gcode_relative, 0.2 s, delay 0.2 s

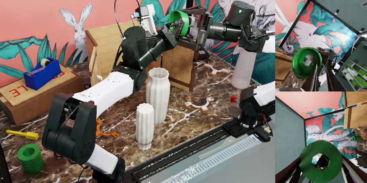R 190 -73 397, 53 83 16, -9 24 -97, 88. L 153 -33 420, 25 -92 29, -81 -3 59, 23. Camera -474 480 797, 67 -40 -62, -51 -86 0

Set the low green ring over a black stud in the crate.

T1 G91 G1 X0.0 Y0.0 Z0.0 A0.0 B0.0 C0.0 S76.2
T2 G91 G1 X1.4 Y-4.0 Z0.4 A0.0 B0.0 C0.0 S23.8
